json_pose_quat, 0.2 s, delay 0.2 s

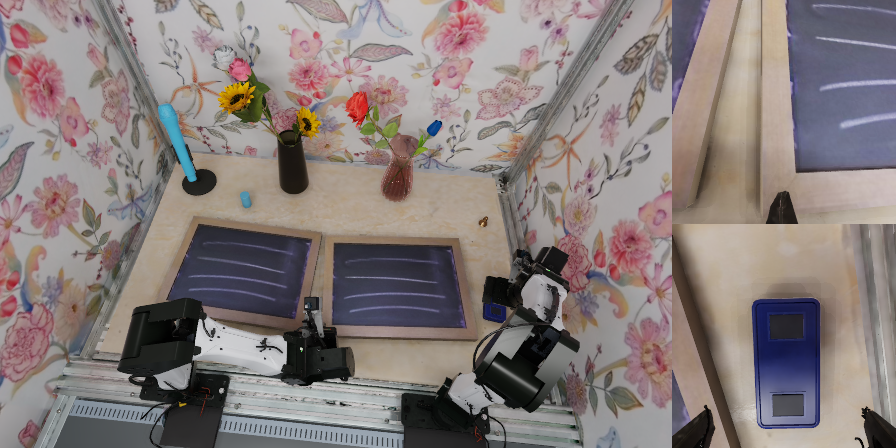R 274 -463 78, 30 -6 -95, -19 -98 0, 89. L 159 -6 65, 73 -13 -67, 2 -98 22, 0. Camera -145 -48 976, 56 3 -83, 9 -100 2
{"right": {"position": [0.274, -0.463, 0.078], "rotation": [0.017, 0.983, -0.095, 0.155], "gripper": 0.089}, "left": {"position": [0.159, -0.006, 0.065], "rotation": [0.097, 0.913, 0.054, 0.393], "gripper": 0.000}}

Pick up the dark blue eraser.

{"right": {"position": [0.284, -0.466, 0.047], "rotation": [0.015, 0.983, -0.086, 0.159]}}
